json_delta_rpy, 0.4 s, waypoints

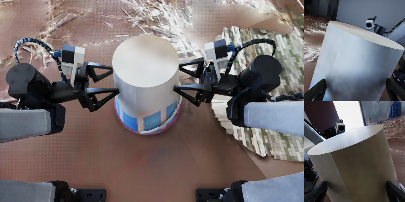R 307 -78 181, 19 98 0, 94 -18 -30, 93. L 300 101 178, 25 -97 1, -92 -24 32, 93. Camera 56 -2 555, 43 0 -90, 0 -100 0

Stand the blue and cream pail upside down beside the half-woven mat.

{"right": {"position": {"x": -24.2, "y": 19.2, "z": -1.1}, "rotation": {"roll": -0.6, "pitch": -2.2, "yaw": 5.7}}, "left": {"position": {"x": -19.7, "y": -16.1, "z": 0.8}, "rotation": {"roll": 0.7, "pitch": -2.3, "yaw": -4.5}}}
